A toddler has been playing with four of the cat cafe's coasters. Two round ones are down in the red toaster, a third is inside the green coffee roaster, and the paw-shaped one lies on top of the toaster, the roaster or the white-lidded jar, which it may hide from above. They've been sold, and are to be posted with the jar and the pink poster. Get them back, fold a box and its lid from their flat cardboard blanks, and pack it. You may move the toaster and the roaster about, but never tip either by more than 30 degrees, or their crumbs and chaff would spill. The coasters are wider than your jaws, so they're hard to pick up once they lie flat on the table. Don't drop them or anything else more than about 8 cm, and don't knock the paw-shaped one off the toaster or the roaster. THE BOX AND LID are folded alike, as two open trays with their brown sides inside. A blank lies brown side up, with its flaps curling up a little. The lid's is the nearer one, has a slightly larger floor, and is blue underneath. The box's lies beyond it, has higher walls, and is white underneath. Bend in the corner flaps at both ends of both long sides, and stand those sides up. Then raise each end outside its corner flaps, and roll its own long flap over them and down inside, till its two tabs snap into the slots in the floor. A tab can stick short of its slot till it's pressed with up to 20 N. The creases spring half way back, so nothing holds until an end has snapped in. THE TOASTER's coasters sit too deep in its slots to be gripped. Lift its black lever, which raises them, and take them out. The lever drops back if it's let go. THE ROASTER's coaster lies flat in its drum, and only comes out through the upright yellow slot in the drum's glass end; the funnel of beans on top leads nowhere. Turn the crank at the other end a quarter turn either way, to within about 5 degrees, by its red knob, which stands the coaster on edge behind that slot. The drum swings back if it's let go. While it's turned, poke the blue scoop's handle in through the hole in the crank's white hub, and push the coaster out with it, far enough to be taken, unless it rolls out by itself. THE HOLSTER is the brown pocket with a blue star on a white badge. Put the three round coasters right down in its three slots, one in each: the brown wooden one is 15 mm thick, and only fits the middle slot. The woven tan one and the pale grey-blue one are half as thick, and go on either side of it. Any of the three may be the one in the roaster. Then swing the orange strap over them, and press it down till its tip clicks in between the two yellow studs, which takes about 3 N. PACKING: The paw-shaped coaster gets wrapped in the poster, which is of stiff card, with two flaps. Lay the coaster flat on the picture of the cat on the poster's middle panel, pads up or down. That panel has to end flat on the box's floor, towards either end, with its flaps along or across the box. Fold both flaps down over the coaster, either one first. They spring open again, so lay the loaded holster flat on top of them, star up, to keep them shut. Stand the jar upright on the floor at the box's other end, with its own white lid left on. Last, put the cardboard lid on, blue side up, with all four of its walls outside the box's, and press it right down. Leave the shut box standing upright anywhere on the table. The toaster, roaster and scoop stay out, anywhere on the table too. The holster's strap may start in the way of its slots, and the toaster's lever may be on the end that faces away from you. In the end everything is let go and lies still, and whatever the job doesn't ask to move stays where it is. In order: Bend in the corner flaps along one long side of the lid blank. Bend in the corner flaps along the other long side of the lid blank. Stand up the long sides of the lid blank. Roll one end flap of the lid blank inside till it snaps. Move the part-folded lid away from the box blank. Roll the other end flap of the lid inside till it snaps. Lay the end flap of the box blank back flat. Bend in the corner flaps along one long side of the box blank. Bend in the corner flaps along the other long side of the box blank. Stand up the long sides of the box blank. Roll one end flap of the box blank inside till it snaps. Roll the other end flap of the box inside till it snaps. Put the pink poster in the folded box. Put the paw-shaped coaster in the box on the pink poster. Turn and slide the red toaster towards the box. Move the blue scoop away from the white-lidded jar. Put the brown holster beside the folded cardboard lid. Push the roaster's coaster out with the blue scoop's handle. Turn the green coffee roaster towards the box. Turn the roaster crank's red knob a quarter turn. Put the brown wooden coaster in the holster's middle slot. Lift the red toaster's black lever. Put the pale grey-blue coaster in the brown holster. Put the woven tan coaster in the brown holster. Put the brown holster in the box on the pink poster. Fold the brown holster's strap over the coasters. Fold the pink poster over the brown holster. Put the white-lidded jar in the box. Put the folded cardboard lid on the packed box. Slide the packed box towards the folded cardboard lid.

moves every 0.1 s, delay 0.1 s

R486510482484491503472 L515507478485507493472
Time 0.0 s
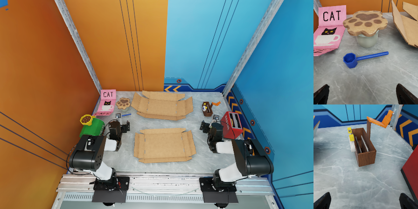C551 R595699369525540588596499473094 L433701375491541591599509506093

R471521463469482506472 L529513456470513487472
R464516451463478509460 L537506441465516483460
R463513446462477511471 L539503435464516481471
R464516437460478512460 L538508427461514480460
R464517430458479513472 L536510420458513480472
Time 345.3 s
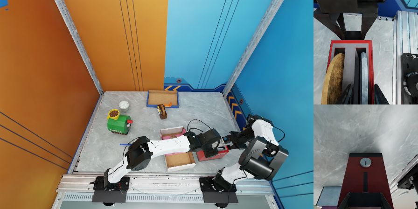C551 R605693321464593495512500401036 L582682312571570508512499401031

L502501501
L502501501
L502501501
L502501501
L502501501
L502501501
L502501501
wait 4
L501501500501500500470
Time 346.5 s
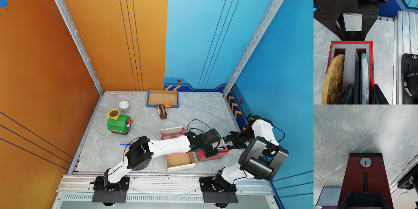C551 R605693321464593495512500401036 L583683312571570508512499401031

L500501500500500500470
L500501499500500500489
hold
hold
hold
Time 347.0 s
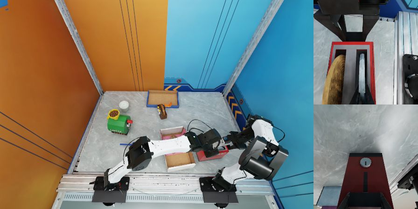C551 R605693321464593495512500401036 L583683312572569509512500401005

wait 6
L500474500501501496496
L501446500501501492496
L501428500502501488496
L501415500502501484496
L498409499503501481496
L496398499503501477496
L494390498504502475496
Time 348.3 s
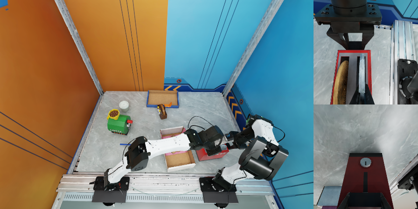C551 R605692321464593496512500401036 L584671312575565509512500401005

L492391498504501476497
L493423498503501484496
L495456500502501491497
L477473526498486498496
L459476552495472502496
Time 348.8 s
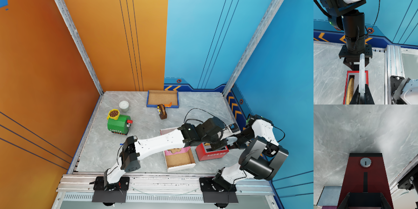C551 R605692321464593496512500401036 L584648311586550510512500401005

L447477569494463503497
L440475576495460503496
L440474571496460501497
L441476564497462500497
L440481560498463501496
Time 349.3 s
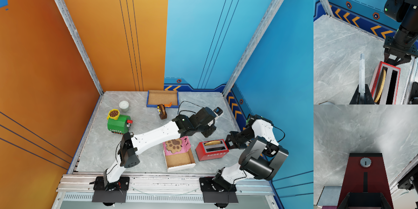C551 R605692321464593496512500401036 L571650336571559539551496414005

L438484559498463501497
L435483559500462501496
L435485558500462501497
L433490556501462502497
L433495554501463502497
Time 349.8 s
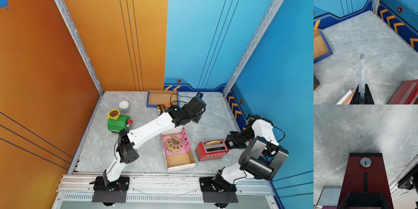C551 R605692321464593496512500401036 L553647359547560564583494444005

L431501552501463504497
L429503550501463505497
L428499548503463504497
L425497545504463505497
L426499543506463504497
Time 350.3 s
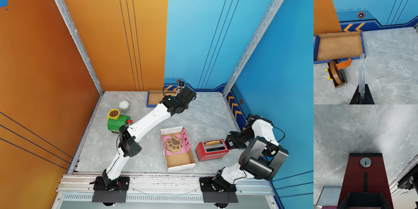C551 R605693321464593495512500401036 L533646380516559580599495484005

L427503542507464504497
L431506535508467503497
L435503530509471501497
L457505516507482501497
L478504504505492500497
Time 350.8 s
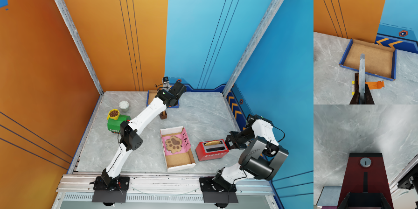C551 R605693321464593495512500401036 L512652397483553583597497522005

L489495497505497498497
L492485496507498497497
L492497494504499498497
L492515492499500500497
L492512493
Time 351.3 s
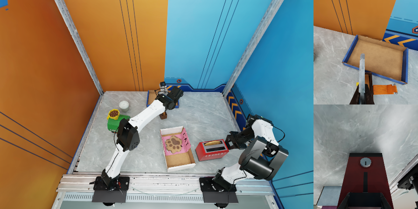C551 R605693321464593495512500401036 L508663398479554582597499526005

L495500495
L496486497503499498497
L495483497503499499497
L494484496
L493485495
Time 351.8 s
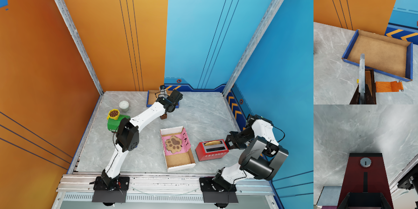C551 R605693321464593495512500401036 L508668398479555581597499526005

L493485495
L493485495
L492485495
L493485495
L492485495
L492485495
L492485495
L492485495
L492485495
L492485495
L492486495
L493488496
L494493497
L495499498
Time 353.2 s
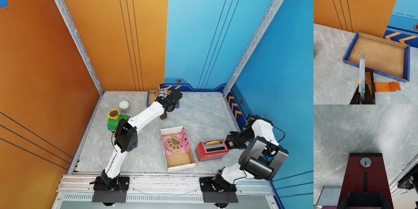C551 R605693321464593495512500401036 L508664397480554582597497525005

L496501499
L496501499
L495501499
L496501499
L496501499
L496505500
L496508501499498502497
L496514501
L497519502
L498522502
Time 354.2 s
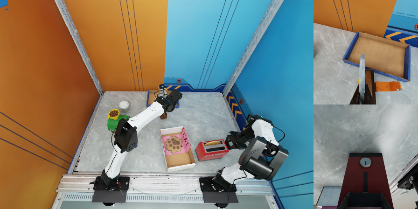C551 R605693321463593495512500401036 L507666397480555581597498526005

L500519503
L502514504
L503514505
L502517504503499501497
L501520502503499502497
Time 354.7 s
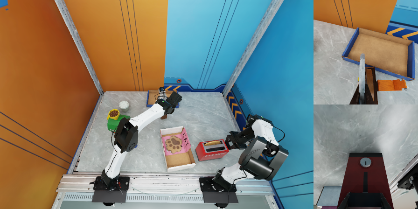C551 R605693321463593495512500401036 L508671397479555581597498526005

L501520501503499503497
L500511501505499502497
L498506502507498502497
L496505501507499503497
L497500501508499502497
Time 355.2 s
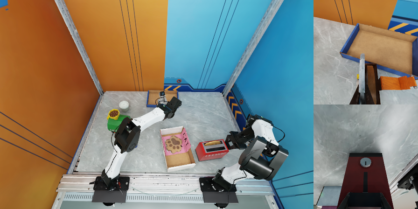C551 R605693321463593495512500401036 L508680396478553582596499527005

L497495502507499502497
L497494503506499502497
L497494503504499502497
L497495502503499502497
L497494502
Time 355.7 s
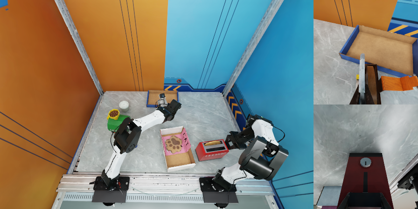C551 R605693321463593495512500401036 L508681396478548585596498527005

L497495501
L497495501
L497496501
L497496501
L497496501
L497496501
L497496501
L497496501
L497496500
L497496501
L497496501
L497496500
L497496500
L497496500
L497496500
L497496501
L498496501
L498497501
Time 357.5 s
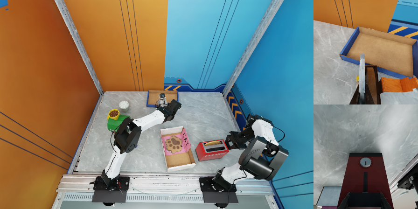C551 R605693321463593495512500401036 L508681397477547585596498527005

L498497500
L498497500
L499503500
L500508501
L500513501
L501517501
L501515501
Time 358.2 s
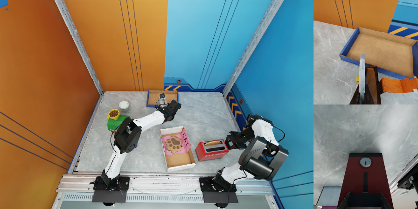C551 R605693321463593495512500401036 L507682397477546586596498527005

L501517501
L502519501
L502521501
L502522501
L502524501498500502497
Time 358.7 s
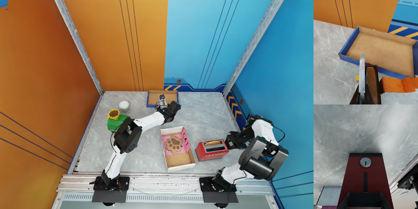C551 R605693321463593495512500401036 L508683397477545586596496527005

L501527501498500503497
L501527501497500503497
L501526501497500503497
L502524501497500503497
L502524501497500503497
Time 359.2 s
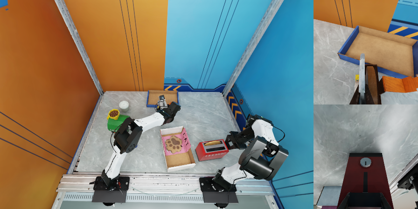C551 R605693321463593495512500401036 L508684397478545587596495527005

L501524501497500503497
L501524501497500503497
L501524501497500503497
L501524501497501503497
L501524501497501504497
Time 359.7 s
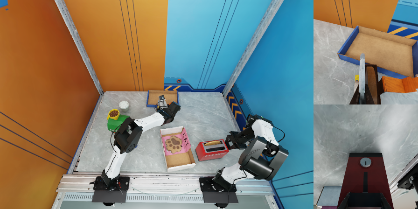C551 R605693321463593495512500401036 L508684397478545587596495527005

L501523501496500504497
L502521501497500503497
L502520501497500503497
L502520501497500503497
L502521501497500503497
L502520501497500503497
L502520501497500503497
L502520501497500503497
L502520501497500503497
L502521501497500503497
L502518501497500503497
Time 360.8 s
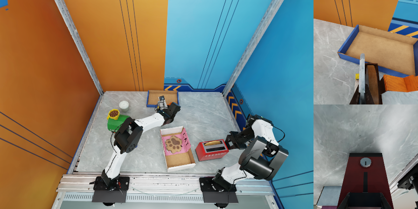C551 R605693321463593495512500401036 L507687397477545586596497527005

L501510501
L501503501
hold
hold
hold
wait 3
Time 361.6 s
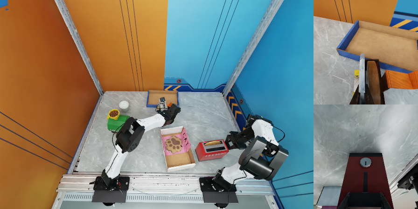C551 R605693321463593495512500401036 L508690397477546586596499527005

hold
hold
hold
hold
hold
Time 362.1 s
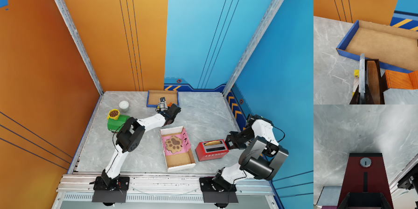C551 R605693321463593495512500401036 L508690397476546585596500527005

L500500501500500499514
L500500501500500499512
L500500501500500499509
hold
hold
hold
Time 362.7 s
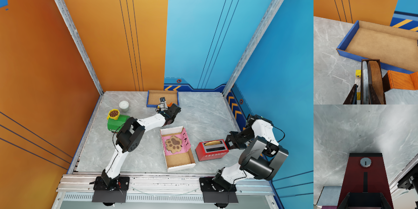C551 R605693321463593495512500401036 L508690397476546585596500527016

L500480489501498500500
L500460477503496500500
L502449471502497499500
L504440468502499498500
L507438471500503498500
L508444472497506499500
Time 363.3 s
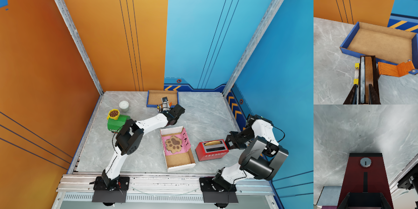C551 R605693321463593495512500401036 L511681390476547585596500527016

L528466466490520502506
L549485457483534504506
L564495449481544505509
L570495445482548505506
L570491444484550504508
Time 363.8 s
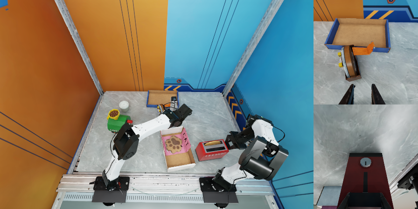C551 R604693321463593495512500401036 L527674376499558582600505498026

L568488443487551503505
L566487440489552502505
L564489437491553502500
L562487433493554500500
L560485431495554499500
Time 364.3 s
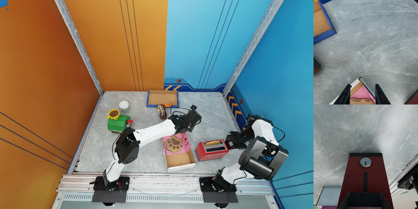C551 R604693321463593495512500401036 L551675354539571558581505441034

L558485429497554497500
L558485429499554495500
L551491433500550494500
L544496437501546494500
L526500456501532496500
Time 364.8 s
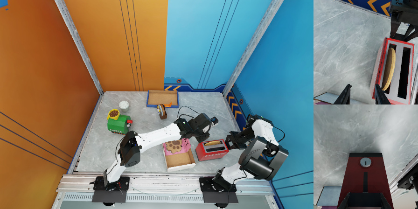C551 R604693321463593495512500401036 L570670330566571524533500406034

L513499474500519498500
L505495487500511497500
L504494492500507497500
L503495494500505498500
L503495495500504498500
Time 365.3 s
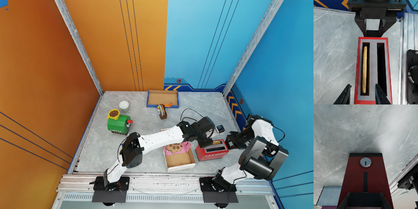C551 R604693321463593495512500401036 L574671321570571511515500401034

L503495495500504498500
L502495495500504498500
L502495496500504498500
L502496496500504498500
L502495495499504498500
L502495495499504498500
L502495495499504498500
L503495495499504498500
L503495495499504497500
L503495495499504497500
L503496495499504498500
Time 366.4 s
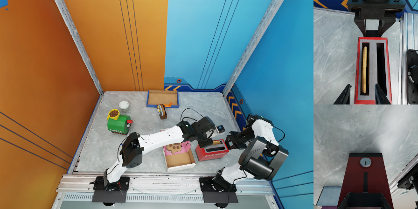C551 R604693321463593495512500401036 L574671321570571511515500401034

L503496495500504498500
L506504497500503497500
L510512500500503497500
L513517501500503497500
L515523501500503498500
L511520499499503499500
L511516498500503498500
L510510499500503498500
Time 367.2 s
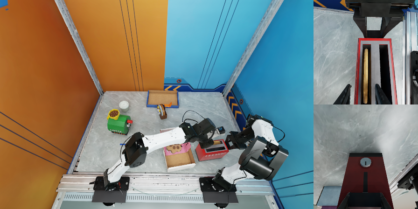C551 R604693321463593495512500401036 L577677322570571511514500401034

L511508498500503497500
L509507499500503498500
L510504499500503497500
L511501499500502496500
L512499499501502495500
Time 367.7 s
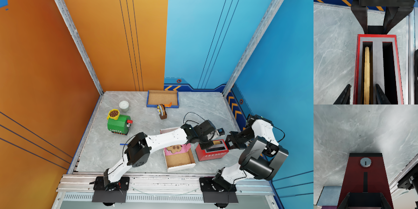C551 R604693321463593495512500401036 L578682323568572510514500401034

L513499499501502495500
L512498499501502495500
L510497498501502496500
L508496498500503496500
L507496497500503497500
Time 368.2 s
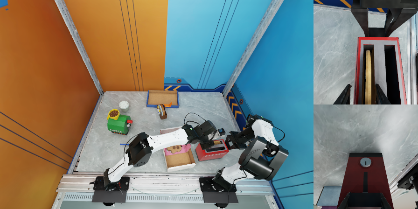C551 R604693321463593495512500401036 L580683323570571510514500401034

L507496497500502497500
L506496497500502497500
L505497496500502497500
L505497496500503497500
L505497496500503497500
L505497496500503497500
L505497496500502497500
L505497496500502497500
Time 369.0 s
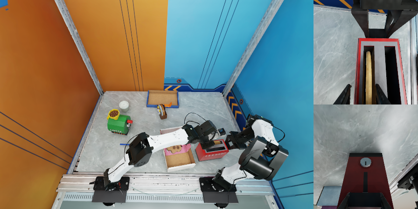C551 R604693321463593495512500401036 L580683324570571511514501401034

L504497496500502498500
L504498496500502498500
L504498496
L504498496
L504498496
L504498496
L504498496
L503498497
L502499497
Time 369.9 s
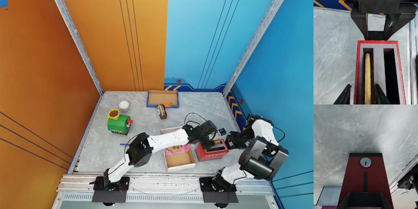C551 R604693321463593495512500401036 L581682323571570511514501401034

L501500498
hold
L500501498
L500501498
L500501498
L500501498
L500501498
L500501498
hold
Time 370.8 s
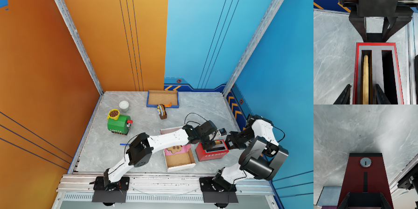C551 R604693321463593495512500401036 L582682323572569510513500401034

L499501500500501500467
L499501500500501500467
L499502500500501500487
L498502501
L498502501
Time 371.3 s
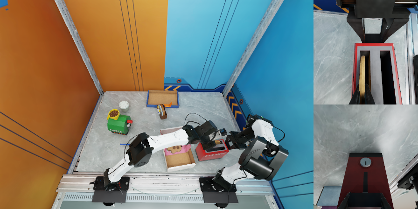C551 R604693321463593495512500401036 L582681322572569509512500401006

L498502501
L498502501
L498502501
L498502501
L498502501
L497502500
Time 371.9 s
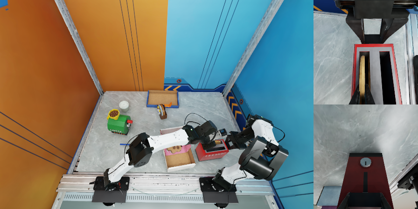C551 R604693321463593495512500401036 L582682322573568509512500401006

L497502500
L497502500
L497502501
L497502500
L497502500
L497502500
L497502500
L497502500
L499474499500500497495
L500446499501500492495
L499431498501500488495
L500416499502500483495
L497407498503500481495
L496401499503500479495
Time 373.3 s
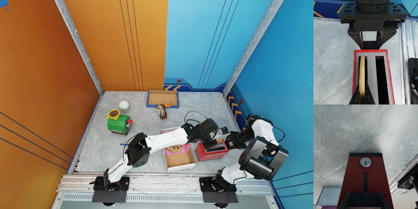C551 R604693321463593495512500401036 L582673321576565508510500401006

L494401500503499479495
L492404501503499480495
L494431503502498486495
L495457504501498492495
R500511500 L479473531497481499495
